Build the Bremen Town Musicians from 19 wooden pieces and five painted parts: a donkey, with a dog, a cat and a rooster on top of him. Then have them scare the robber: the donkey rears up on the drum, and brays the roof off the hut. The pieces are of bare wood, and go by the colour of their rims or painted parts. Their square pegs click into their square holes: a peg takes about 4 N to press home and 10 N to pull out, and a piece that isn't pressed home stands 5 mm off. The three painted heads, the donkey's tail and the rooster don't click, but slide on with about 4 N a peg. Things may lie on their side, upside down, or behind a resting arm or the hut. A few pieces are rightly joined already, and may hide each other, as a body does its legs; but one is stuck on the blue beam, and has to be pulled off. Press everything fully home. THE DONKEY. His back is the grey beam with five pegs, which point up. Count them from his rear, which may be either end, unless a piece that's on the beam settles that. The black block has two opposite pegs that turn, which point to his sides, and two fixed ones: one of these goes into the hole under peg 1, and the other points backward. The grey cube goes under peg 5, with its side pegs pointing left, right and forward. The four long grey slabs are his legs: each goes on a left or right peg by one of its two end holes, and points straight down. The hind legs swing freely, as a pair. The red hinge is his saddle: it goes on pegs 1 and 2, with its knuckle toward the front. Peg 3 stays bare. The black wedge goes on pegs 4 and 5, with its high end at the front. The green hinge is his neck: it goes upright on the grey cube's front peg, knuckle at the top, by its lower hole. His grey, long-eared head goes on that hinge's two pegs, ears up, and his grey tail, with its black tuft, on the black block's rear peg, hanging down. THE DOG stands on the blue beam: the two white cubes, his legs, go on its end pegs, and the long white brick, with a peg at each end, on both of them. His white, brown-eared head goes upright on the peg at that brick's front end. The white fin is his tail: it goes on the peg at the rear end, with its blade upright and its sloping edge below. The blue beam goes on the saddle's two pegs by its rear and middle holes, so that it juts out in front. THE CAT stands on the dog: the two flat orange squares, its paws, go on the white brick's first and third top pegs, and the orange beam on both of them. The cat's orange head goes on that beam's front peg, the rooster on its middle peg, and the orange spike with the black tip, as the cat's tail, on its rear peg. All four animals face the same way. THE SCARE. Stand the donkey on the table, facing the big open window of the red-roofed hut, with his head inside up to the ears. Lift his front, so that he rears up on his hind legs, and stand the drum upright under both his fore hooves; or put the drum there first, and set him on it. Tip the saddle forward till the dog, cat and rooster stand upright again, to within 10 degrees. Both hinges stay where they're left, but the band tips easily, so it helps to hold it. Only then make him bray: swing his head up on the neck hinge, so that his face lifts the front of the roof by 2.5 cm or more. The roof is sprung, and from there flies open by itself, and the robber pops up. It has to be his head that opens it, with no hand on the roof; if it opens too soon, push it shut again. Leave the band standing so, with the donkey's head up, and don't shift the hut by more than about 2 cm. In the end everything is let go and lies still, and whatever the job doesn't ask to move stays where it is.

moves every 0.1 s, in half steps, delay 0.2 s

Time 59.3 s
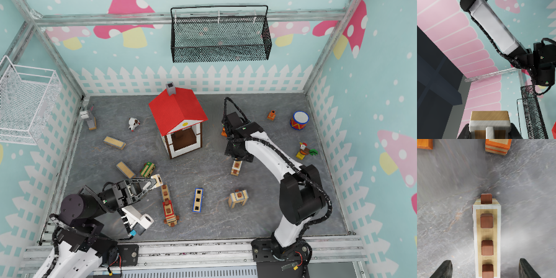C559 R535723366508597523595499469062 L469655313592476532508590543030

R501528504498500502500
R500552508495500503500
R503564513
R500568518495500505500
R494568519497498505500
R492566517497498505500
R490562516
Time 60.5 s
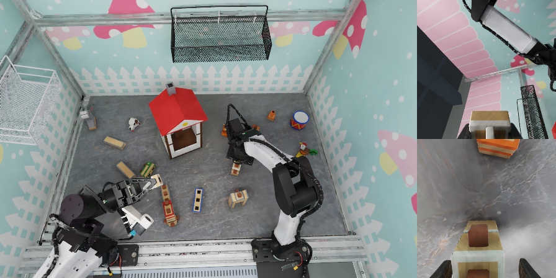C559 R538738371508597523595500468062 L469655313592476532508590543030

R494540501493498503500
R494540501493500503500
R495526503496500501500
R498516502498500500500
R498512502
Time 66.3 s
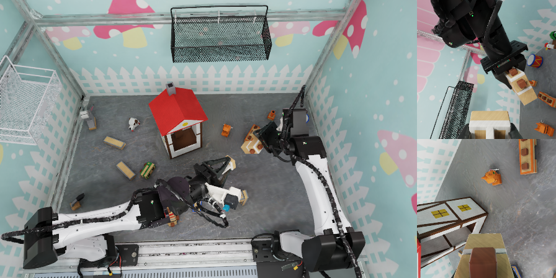C559 R546683366459570558556570455031 L521662330574504567521594472030

R491424476521498525490 L538486496486474479490
R489436483520498521490 L530478504490478479490
R490446488517496518490 L526474510492482480490
R490450490517496516490 L526474510494486480490
R492450490518496512490 L525480506496490483490
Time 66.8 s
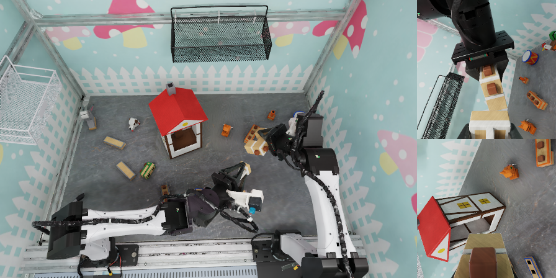C559 R547675361452561563547578459031 L530665329565506576528590468030

R492452490518496510490 L524480501497492485490
R492454492518498510490 L525478499499494485490
R493458496517498508490 L522472503499496485490
R492462498515498507490 L519472506499498487490
R494464501515496505490 L518472510501498488490
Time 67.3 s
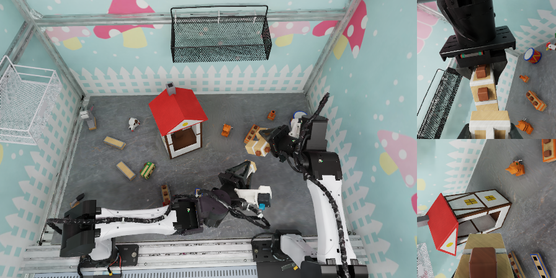C559 R547672359449558564542581460031 L534666330560506580533589468030

R493464503515496505490 L512474509500500490490
R493464503516496503490 L511480505500500490490
R493464503516496503490 L510480502500500490490
R493466503516498503490 L508478502500500490490
R493466503516498503490 L508478502500500492490
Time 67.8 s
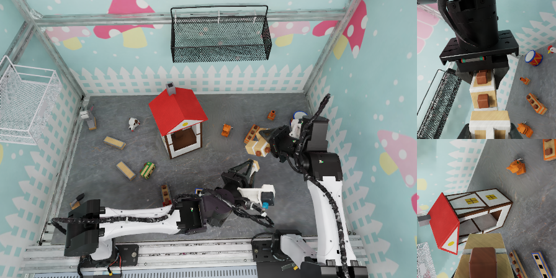C559 R547672359449557564542582460031 L536666331560506580534588468030

R493466503516498503490 L508478502500500490490
R493466503516496503490 L508478502500500490490
R493466503516496503490 L508478502500500492490
R494468501514496503490 L508478502502500492490
R494470501514498503490 L508478502502500492490
R496472501514498503490 L508478502502500492490
R496472501512498503490 L508478502502500492490
R496474501512498503490 L508478502502500492490
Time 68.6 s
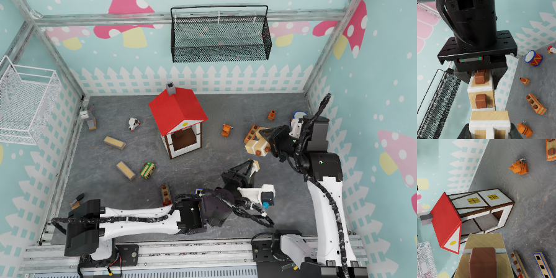C559 R546671359448556565541583461031 L536666331560506580535588468030

R496476501512498503490 L506480501502500492490
R496476501512498503490 L504486501501500494490
R496476501510498502490 L502494500
R496474501510498502490 L502496500
R496474501510498502490
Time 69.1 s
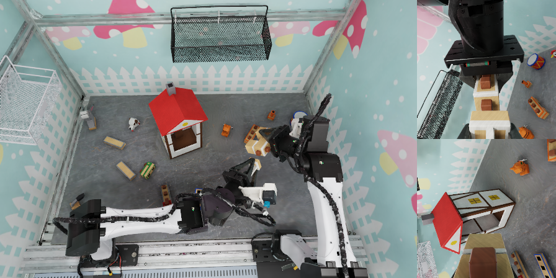C559 R546671359448556565541583462031 L537663331560503580537587468030

R496474501510498502490
R496474501510498502490
R496474501510498502490
R496476501510498502490
R496476501510498500490
R498480502508498500490
R498484502506498499490
R500484502506500501490
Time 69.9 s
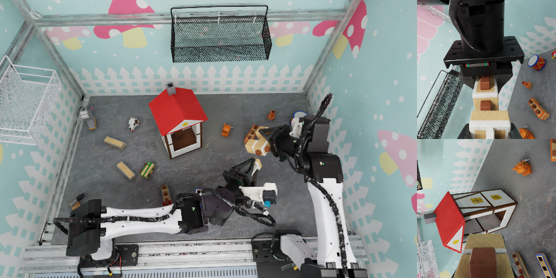C559 R546670359448554566541584463031 L537663331560503580538587468030

R498484502506498499490
R498486502506498499490
R498486502506498499490
R500486502
R500486502
R498486502
R500486502
R500486502
R500486502
R500486502
R500486502
R500488502
R500492500
hold
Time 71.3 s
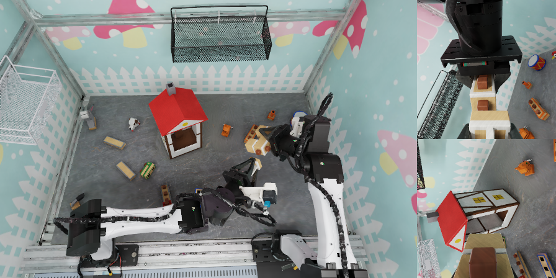C559 R546669359447553566541584465031 L537663331560503580538587468030

hold
hold
hold
hold
hold
hold
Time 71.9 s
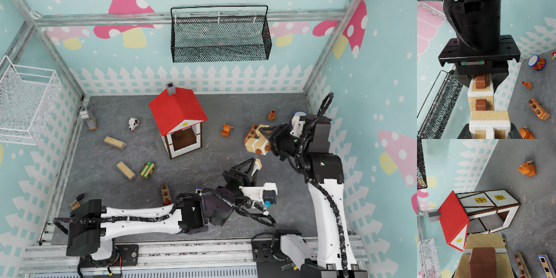C559 R546668359447552567541585466031 L537663331560503580538587468030

L501498504498502502490
L502496511
L504496509
L507504508495504505490
L509510504494506507490
L509516504494506507490
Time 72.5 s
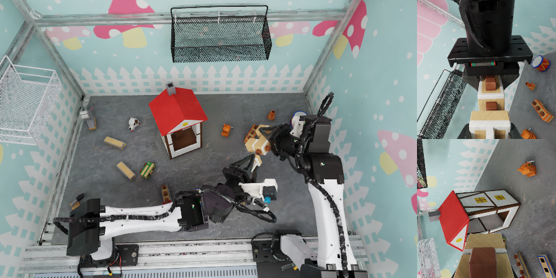C559 R546668359447552567541585466031 L536660333559502581540586469030

L509518504495506505490
L509518498495504505490
L508516493495502505490
L506512491495502503490
L504510493
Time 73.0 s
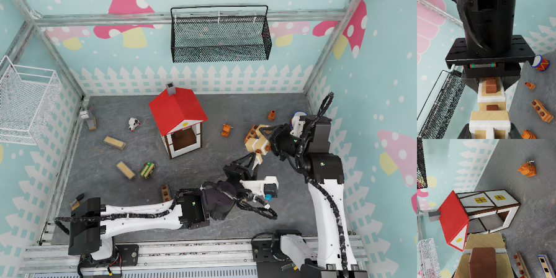C559 R546668359447552567541585466031 L537661334559503580538587468030

L503512497
L503512497
L503512497
L501512494
L501512494
L501512494
L501512496
L501512496
L501512496
L501510496
L500508498
L501506496
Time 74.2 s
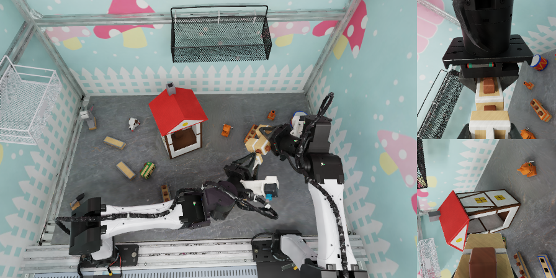C559 R546668359447552567541585466031 L537661334559504580538586467030

L501504496
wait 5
L500510500504496499490
L500518502507490495490
L501510506508492493490
L500504508506494493490
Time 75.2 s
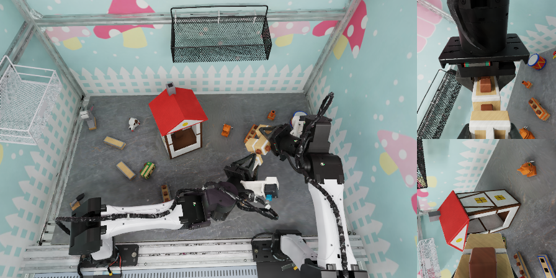C559 R546668359447552567541585466031 L538662334559504581539586467030

L498490510505498495490
L497490512
L501498515504498501490
L503500513
L503500513
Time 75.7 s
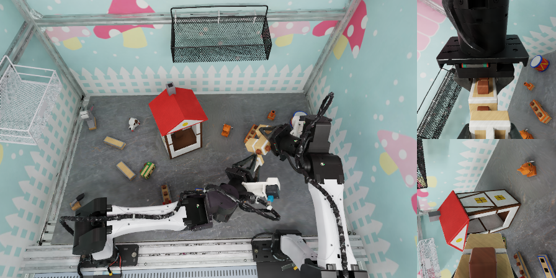C559 R546668359447552567541585466031 L538663334558502581541586469030

L503496513
L500490510502498498490
L501488506
L501488506
L499490506
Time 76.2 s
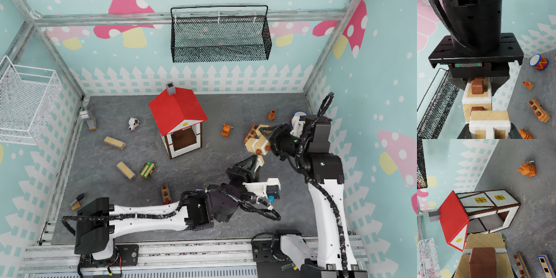C559 R546668359447552567541585466031 L539664334558503582540586469030

L499492506
L499494506
L498492508
L498492508
L498494508
L499492506
L499492506
L498494508
L498492508
L498492508
L499492506
L499494506
L499492506
L499494506
L499492506
L499492506
L499492506
L499492506
L499494506
L499494506
L499496506
L499496506
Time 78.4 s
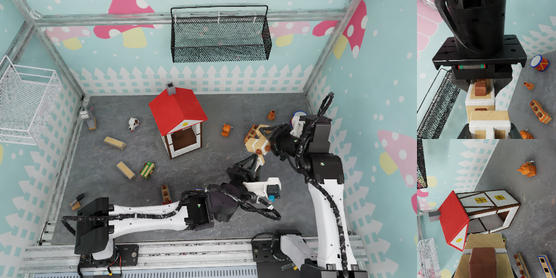C559 R546668359447552567541585466031 L539663334558502582540586469030

L499496506
L493486503498496500490
L488480497
L487478495496496501490
L487488493495498503490
L487490495
L490496498
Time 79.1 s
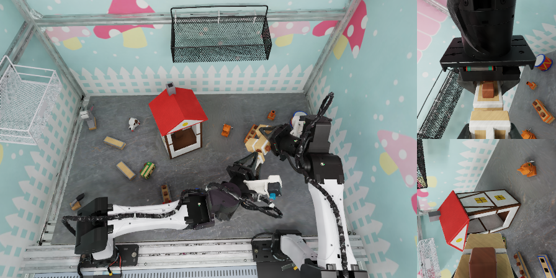C559 R546668359447552567541585466031 L539661335556502583541586470030

L494498501496502499490
L498500502
hold
L500500500
hold
L502500500
hold
L503500497496502499490
L504502493
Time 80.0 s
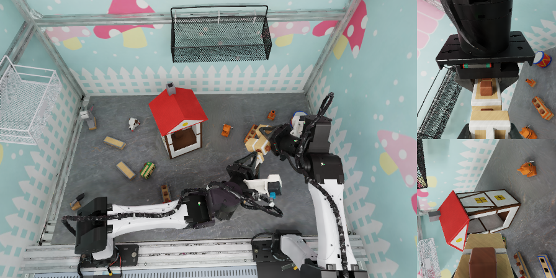C559 R546668359447552567541585466031 L539662336556504583540587469030

L504504493
L501508494
L501508494
L501508494
L501508494
L501508494
L501506494
L501506496
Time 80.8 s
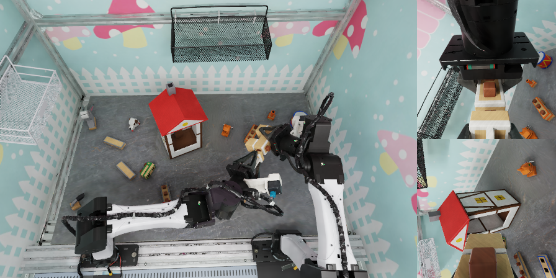C559 R546668359447552567541585466031 L539661336555504583540586469030

L500504498
hold
hold
hold
hold
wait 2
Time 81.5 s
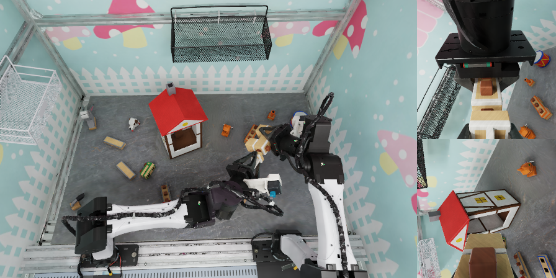C559 R546668359447552567541585466031 L539662336555505583540586468030

hold
L498504498500498498490
L496510499501496496490
L496510501
L496510501
L497504503
L497500505501498496490
L499496506
L501494506
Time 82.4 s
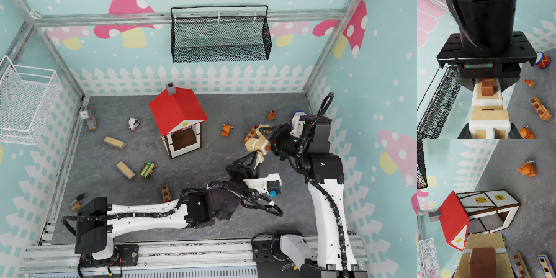C559 R546668359447552567541585466031 L539662336556504583541585468030

L501496504
L503496505
L505496505
L505496505
L505500503
L504504501502498500490
L504502501
hold
L501502504
L501500504
L501500504
L501500504
L501500504
L501500504
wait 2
L498496502
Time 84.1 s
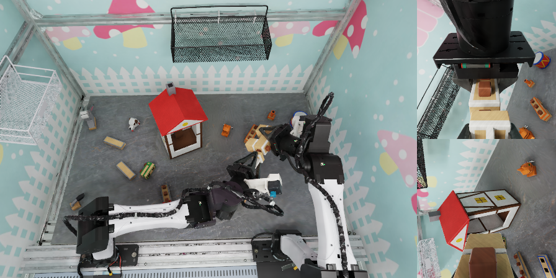C559 R546668359447552567541585466031 L539663336555504583541585468030

hold
hold
hold
hold
hold
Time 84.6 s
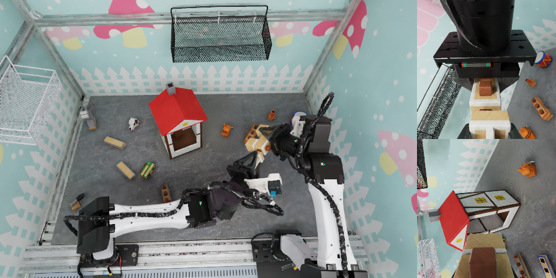C559 R546668359447552567541585466031 L539662336554504584541586469030

hold
L500500498502498502490
L500500498503498505490
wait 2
L503500503
L505500505
L505500505
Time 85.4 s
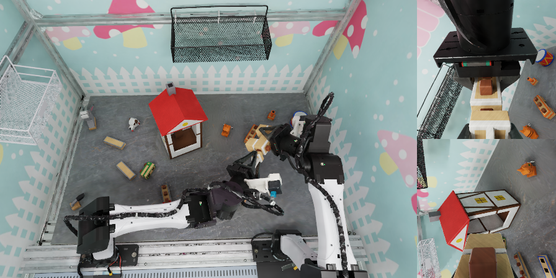C559 R546668359447552567541585466031 L539662337554504584540587471030

L505500505
L505500503
L507500504
L506500499
L507500497498502498490
L505500497
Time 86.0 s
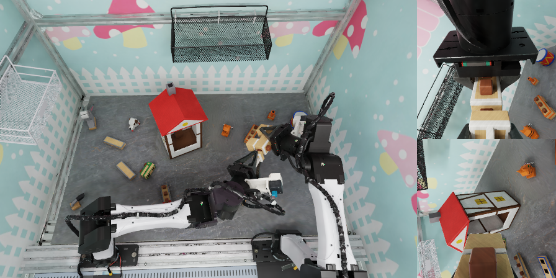C559 R546668359448552567541585466031 L539662337553504585540587471030

L504500499
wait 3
L504500499
L504500499
L504500499
hold
R497500497 L503502505500510500490
R493500494500496502490 L504502511500518500490
R485500484497492505490 L507506516500518500490
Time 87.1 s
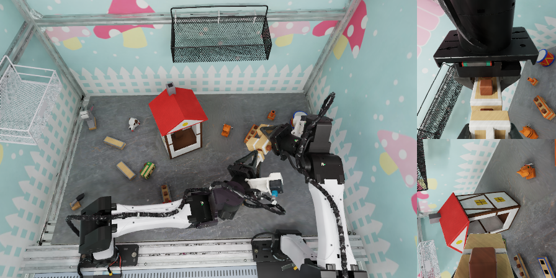C559 R547668359448552568541585466031 L539662337553503585541586471030

R475502474494486507490 L505510522500514502490
R462504459489480512490 L503516525499508504490
R450506446484474515490 L499522531499504506490
R444506439484470517490 L499524534499504506490
R437506431481466520490 L498528538498502508490
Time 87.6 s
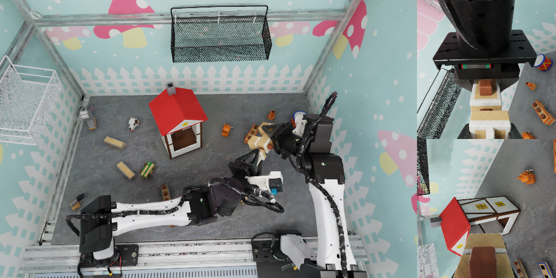C559 R548667360450551570541585467031 L540662338557503582541586469030

R437506431481466520490 L498528536498502508490
R437508431481466520490 L498528536498502508490
R437508431481466520490 L498528536498502508490
R437508431481466520490 L496528536498502508490
R449508444484472517490 L498524528499504506490
R457508454485476513490 L499518524499504506490
R461508461487480512490 L500516520499504504490
R461508461487480512490 L500516520499504504490
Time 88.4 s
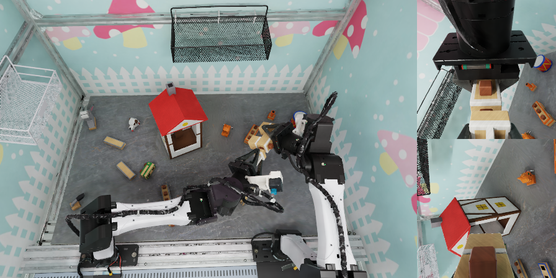C559 R548667361451551570541585467031 L541662338557503582541586469030

R466508466490484510490 L500514516499504504490
R471508471490486508490 L501512515499506504490
R475508474490488506490 L501510513499506504490
R480508479492490507490 L502508509499506504490
R483506484493492505490 L501506506500506502490
R487506487495494503490 L501504504500506502490
R486506489495494503490 L501504504500508502490
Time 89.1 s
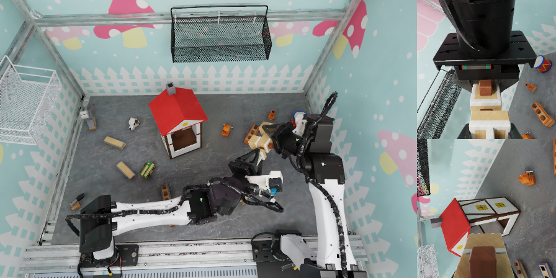C559 R548667361451551571541585467031 L541662338558503582541586468030

R486506489495494503490 L501504504500506502490
R487506487495494503490 L501506504502506502490
R487506487495494505490 L501506504501506504490
R487506487495494505490 L501506504501506504490
R487506487495494503490 L501504504502506502490
R487506487493492505490 L501506504501506504490
R487506487495492505490 L501504504501506504490
R487506487495492503490 L501506504501506504490
R490504490497494503490 L503504507502508500490
R493502492498496502490 L504502509502510498490
R482502482497490505490 L504506519502508500490
R471504471492484508490 L505512526502506500490
R458506456487478512490 L503518533502502502490
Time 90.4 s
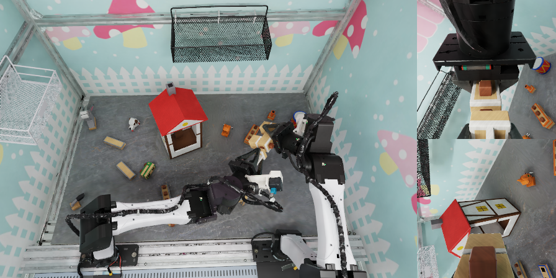C559 R549667361452551571541585468031 L541662339559503581541585467030

R447510443484472515490 L504522540
R439510433482466517490 L501526543501498506490
R431510423479462520490 L498528547501498506490
R429512421474462523490 L498532545503498507490
R429514421472464525490 L498534545507496506490
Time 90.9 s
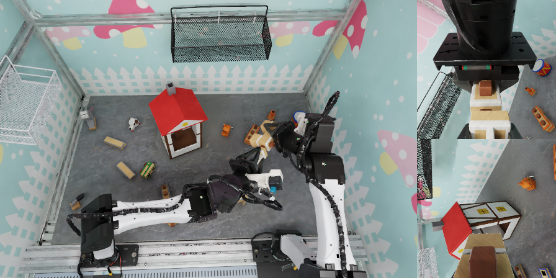C559 R550666362453550573542585468031 L542662339560501580541585467030

R427514421474460525490 L496532546505500505490
R425512422474456523490 L494532546503504507490
R421510421479454522490 L493530543498504510490
R421508421482454518490 L493528543495504511490
R422506417484456517490 L493526540493500513490
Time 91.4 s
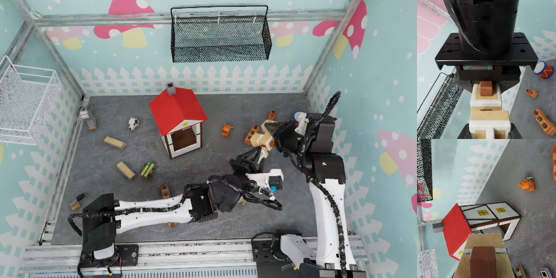C559 R550666362453550573541585467031 L542662340560500580543585468030

R424506418486458515490 L494524538493498515490
R426508416484462517490 L494526538495494513490
R427510414482466518490 L496526536497492512490
R427514412477466522490 L495528534500490508490
R427518412473466523490 L495532534505490507490
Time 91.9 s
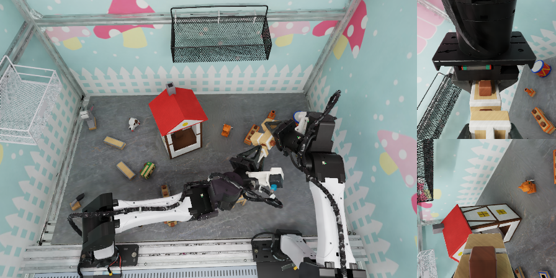C559 R550666363454549574542585469031 L542662341560502580541585467030

R436518429477468520490 L496526528503496505490
R445516443481472514490 L497522522503500507490
R451516450485474511490 L498518518501504506490
R451516450485474511490 L498520518501504506490
R456514458486476509490 L499516514501506506490
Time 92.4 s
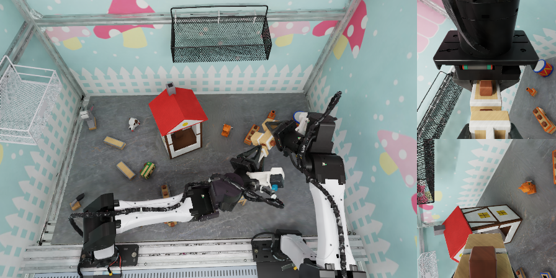C559 R551666363455549574541586468031 L542661340559501581542585468030

R461514463488480508490 L500514510501506504490
R466514468488482508490 L500512508501506504490
R470514471489484506490 L501512506503508505490
R475512476491486504490 L499510504503508505490
R478512481491488502490 L500508500503508505490
R481512484493490503490 L500506498503508503490
R481512484493490503490 L500506498503508503490
R481512484493490503490 L500506500503508505490
R481512484493490503490 L500508500503508505490
R481512484493490503490 L500506500503508505490
R481512484493490503490 L500506500503508505490
R481512484493490503490 L500508500503508505490
R481512484493490503490 L500508500503508505490
R481512484493490503490 L500508500503508505490
R490508492496494501490 L488500499508512502490
R495502497498498500490 L480494500513518499490
R498500500500500500490 L474492498515520497490
L476490497512514501490
L480484498508506500490
L480480496506504499490
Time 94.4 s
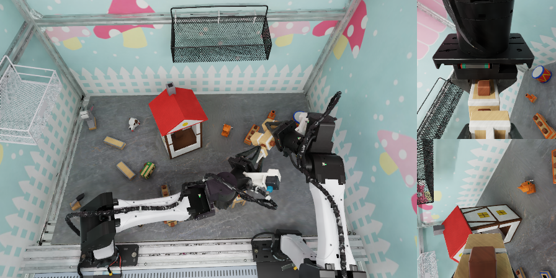C559 R551666363455550574541585468031 L542662341565498576541585467030

L480480496506502499490
L486478497506502499490
L490478500504502499490
L493480503
L496484507504502501490
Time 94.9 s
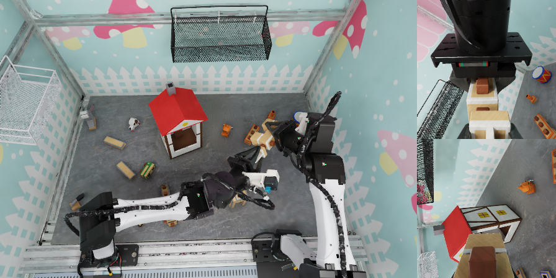C559 R551666363455550574541585468031 L542663341566497575541585468030

L498486508
L498486508
L500488508
R499504496 L501490504
R499504496 L500488502502502500490
R497506495 L498488500
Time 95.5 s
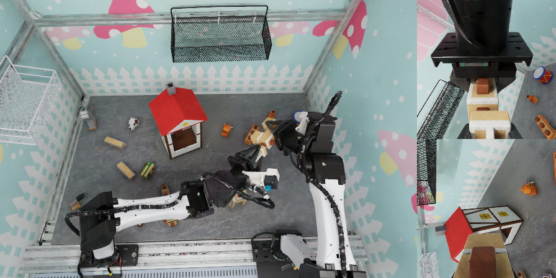C559 R551665363455548575541586469031 L542662341566497575541585468030

R497504495 L498490500
R497504495 L498488502
R497504495 L498488500
R497504495 L498490500
R497504495 L498490500
R497504495 L498488500
R497504495 L498490500
R497504495 L498490502
R497504495 L498490500
R497504495 L498488500
R498502498 L489486495504498499490
R500500500500500500490 L481484492506496499490
L479484491506496499490
L479484495506494499490
L478484497505496497490
L478484497505496497490
L478484497505496497490
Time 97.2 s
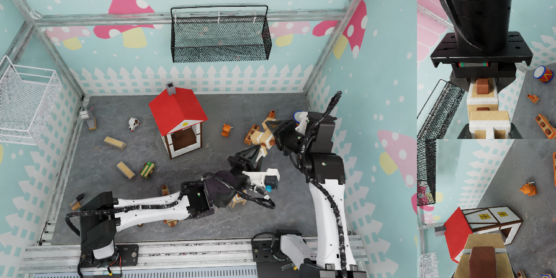C559 R551665363456549575541586469031 L542662341565497576541586469030

L484482500505496497490
L487480503505496497490
L490482506
L494486511504498499490
L497488512504498501490
L500486510
L499486512
L498488508
L497488503502498498490
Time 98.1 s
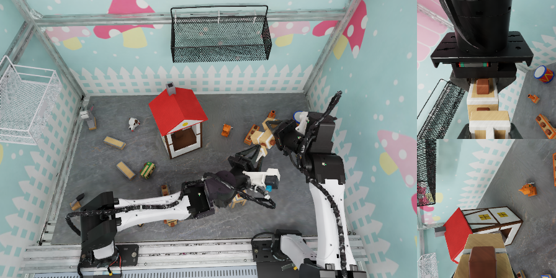C559 R551665364456549576541586469031 L542662342565497576541586469030

L497488503
L497488505
L497488505
L497488503
L497488503
L497488503
L497488503
L497488503
L486486497
R498500500 L479482491505496497490
L479482491505496497490
L479484493505496497490
L476484497505494497490
L478484497504496499490
L478484497504496499490
